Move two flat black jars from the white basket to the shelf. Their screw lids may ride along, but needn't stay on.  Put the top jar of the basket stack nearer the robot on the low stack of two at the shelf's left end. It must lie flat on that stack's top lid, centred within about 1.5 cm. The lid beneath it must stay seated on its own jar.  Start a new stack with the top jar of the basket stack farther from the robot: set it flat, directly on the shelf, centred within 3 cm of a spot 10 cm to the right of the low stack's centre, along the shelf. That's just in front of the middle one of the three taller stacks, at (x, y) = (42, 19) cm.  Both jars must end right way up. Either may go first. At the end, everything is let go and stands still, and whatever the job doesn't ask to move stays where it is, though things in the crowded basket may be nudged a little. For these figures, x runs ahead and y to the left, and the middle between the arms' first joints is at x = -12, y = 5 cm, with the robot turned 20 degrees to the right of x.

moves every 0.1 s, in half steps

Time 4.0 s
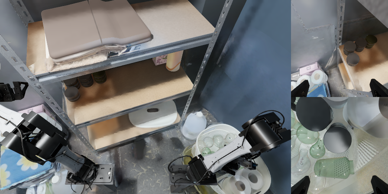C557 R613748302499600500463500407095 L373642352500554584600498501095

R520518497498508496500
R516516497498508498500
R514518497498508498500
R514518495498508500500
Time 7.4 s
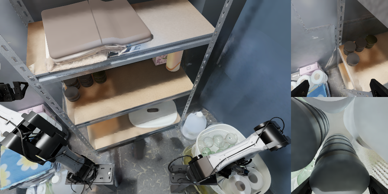C557 R617775301500600498457498410080 L373642352500554584600498501095

R506500502500498498485
R506500502502498498489
R506500502500498498489
R506500500500498498489
R512484497498500492490
R519468491497500486490
R517458487495500486490
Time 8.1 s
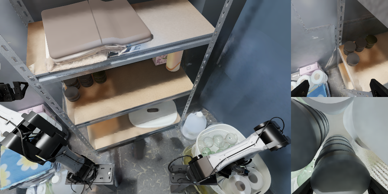C557 R616774300502600497458498409078 L373642352500554584600498501095

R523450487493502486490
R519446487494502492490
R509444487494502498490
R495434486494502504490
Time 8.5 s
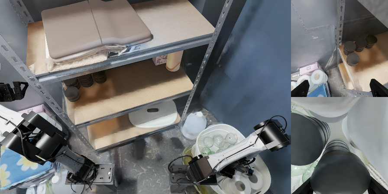C557 R619768299507600495457498410078 L373642352500554584600498501095

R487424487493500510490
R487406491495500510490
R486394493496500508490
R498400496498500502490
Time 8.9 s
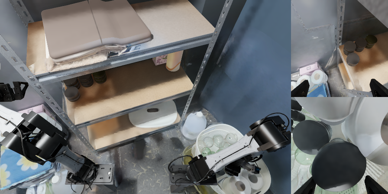C557 R622754299508600494457498410071 L373642352500554584600498501095

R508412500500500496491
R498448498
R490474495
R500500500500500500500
